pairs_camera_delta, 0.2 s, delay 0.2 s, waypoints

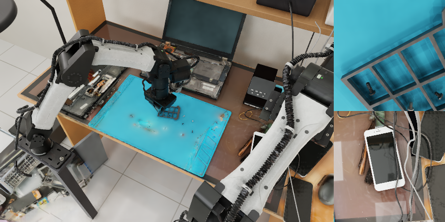R 291 28 617, 23 23 94, 85 42 -31, 94. L -24 -2 990, -1 62 78, 75 52 -40, 3. Camera 809, 0 -61 -79

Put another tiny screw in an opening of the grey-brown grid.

R: position x=-34 y=-26 z=+96 rotation rx=-6.4 ry=-3.6 rz=+1.2 grip=-19 | L: position x=+1 y=-16 z=-18 rotation rx=+0.5 ry=+0.0 rz=-0.6 grip=+14
